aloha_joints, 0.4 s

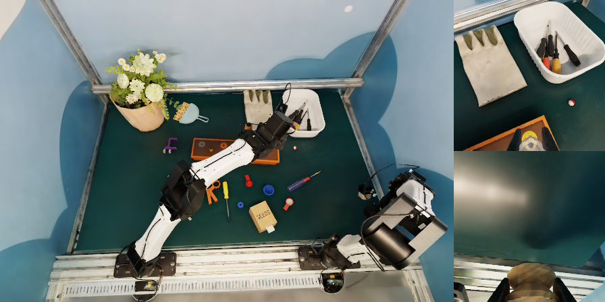R joints -51 83 46 -57 11 -63, 102 -483 57, -20 -6 -98, 21 -98 2, 41. L joints -51 133 118 -25 -18 -15, 430 -157 167, 69 -37 -62, -47 -88 0, 17. Camera -88 44 935, 49 -2 -87, -3 -100 1
[-0.892, 2.328, 2.065, -0.445, -0.319, -0.270, 0.18, -0.885, 1.453, 0.806, -1.002, 0.185, -1.095, 0.44]

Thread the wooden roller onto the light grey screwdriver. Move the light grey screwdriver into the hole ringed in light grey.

[-0.894, 2.302, 2.059, -0.457, -0.320, -0.267, 0.00, -0.885, 1.451, 0.806, -1.009, 0.185, -1.095, 0.00]
